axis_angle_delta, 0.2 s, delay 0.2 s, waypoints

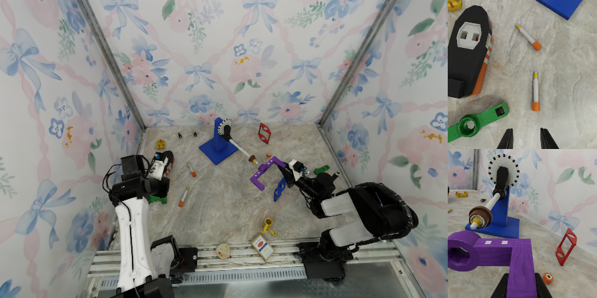R 325 -175 157, 80 60 -4, 59 -77 25, 20. L 228 324 213, 54 -14 -83, -24 -97 1, 24. Camera -123 113 859, 62 -3 -78, -5 -100 1

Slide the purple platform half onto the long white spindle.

right position: -0.1 0.0 0.8; rotation: 0.21 -0.97 -0.11 1.2; gripper: 0.0
left position: 0.0 0.0 0.0; rotation: -0.28 -0.05 0.96 0.5
